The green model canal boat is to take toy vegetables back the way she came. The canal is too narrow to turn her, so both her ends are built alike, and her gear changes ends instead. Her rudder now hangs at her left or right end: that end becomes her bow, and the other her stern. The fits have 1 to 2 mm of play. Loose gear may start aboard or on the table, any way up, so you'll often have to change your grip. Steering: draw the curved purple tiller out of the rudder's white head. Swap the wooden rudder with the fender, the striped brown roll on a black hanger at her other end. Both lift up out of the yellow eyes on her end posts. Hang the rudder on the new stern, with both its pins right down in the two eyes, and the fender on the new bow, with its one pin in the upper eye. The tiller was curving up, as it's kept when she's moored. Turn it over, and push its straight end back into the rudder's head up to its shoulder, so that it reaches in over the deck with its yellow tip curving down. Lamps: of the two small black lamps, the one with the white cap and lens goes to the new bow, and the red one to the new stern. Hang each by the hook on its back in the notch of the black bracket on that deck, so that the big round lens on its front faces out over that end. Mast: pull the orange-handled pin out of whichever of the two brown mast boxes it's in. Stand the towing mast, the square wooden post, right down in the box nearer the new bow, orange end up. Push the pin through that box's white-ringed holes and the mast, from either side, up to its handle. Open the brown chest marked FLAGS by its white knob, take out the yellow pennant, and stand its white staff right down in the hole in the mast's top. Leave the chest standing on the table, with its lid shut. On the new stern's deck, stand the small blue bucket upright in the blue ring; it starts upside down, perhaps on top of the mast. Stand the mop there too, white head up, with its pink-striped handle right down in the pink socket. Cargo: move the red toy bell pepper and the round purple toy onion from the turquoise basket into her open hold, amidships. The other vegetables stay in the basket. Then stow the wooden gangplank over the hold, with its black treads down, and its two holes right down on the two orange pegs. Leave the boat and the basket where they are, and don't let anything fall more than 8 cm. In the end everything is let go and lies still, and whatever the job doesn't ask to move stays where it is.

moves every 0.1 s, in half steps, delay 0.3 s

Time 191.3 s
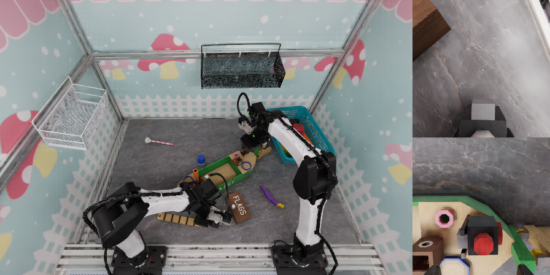C551 R550688387486597522587502550057 L510719309545588483465500406027

hold
hold
R494486491507504504521 L500484500
R490474482511510509521 L500468500
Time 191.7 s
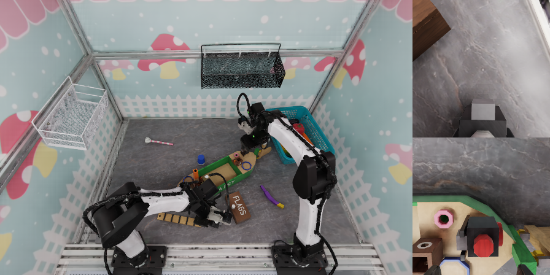C551 R550688387486597521587502550057 L510719309545588483465500406027

R490450467519518519510 L487442508501492498490
R491420456527524525500 L477420516502482497490
R514408475531532522500 L462410525503472495490
R536414500528538516500 L450416529501464498490
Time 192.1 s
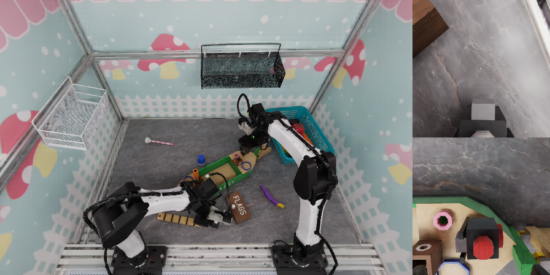C551 R550689386485596523588503547077 L509717309543588482465498406027

R548444514521536509500 L449436524499466502490
R570472521512538500500 L452446519498466503490
R584476521508538495500 L454450520497468501490
R595470523508538491500 L453446522498466499490
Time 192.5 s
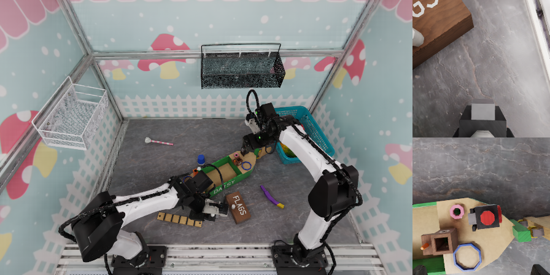C551 R551677383480591537593506537077 L505706313548587489477501403027

R575468517508530491500 L464454519501472498490
R574470522509530494500 L466450519501472498490
R577478524507532493500 L463450521501470498490
R589486529506536494500 L455442525501466498490
